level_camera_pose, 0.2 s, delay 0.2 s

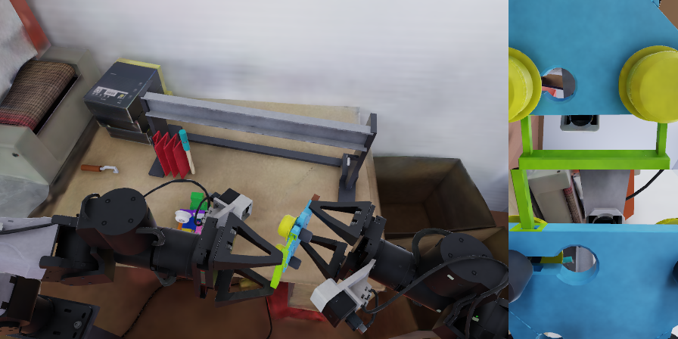R 86 432 205, -87 0 50, 9 -98 15, 81. L 17 401 126, 98 5 -20, 8 -98 17, 79. Camera 673, 0 81 58, 100 0 0
R522608301413500550509402515081 L504600281598505480508402517079

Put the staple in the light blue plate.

R521608301413500549509402515066 L505600283597504476508402517066
